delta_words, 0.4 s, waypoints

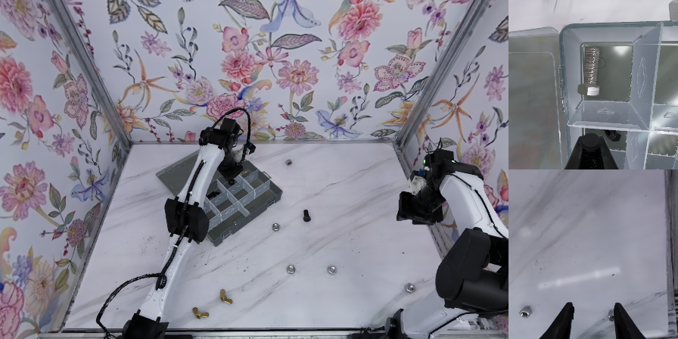R 434 732 429, 0 99 13, 97 3 -25, 40. L -91 807 658, 8 97 24, 65 14 -75, 15. Camera 870, -1 76 64, 100 1 0

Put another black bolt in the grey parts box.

R right 0 tipaway 0 close 1 L left 3 down 12 near 5 tipnear 2 tipleft 1 close 15
